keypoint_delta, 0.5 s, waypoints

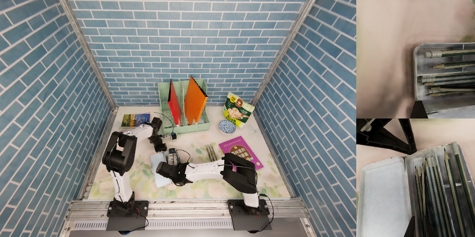R -41 841 338, -25 75 61, 97 16 20, 11. L -75 845 440, 38 92 -4, 31 -17 -94, 0. Camera 885, 1 77 64, 100 -1 0

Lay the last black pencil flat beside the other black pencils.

R500518500515506500507502497 L501509500496502493496502493
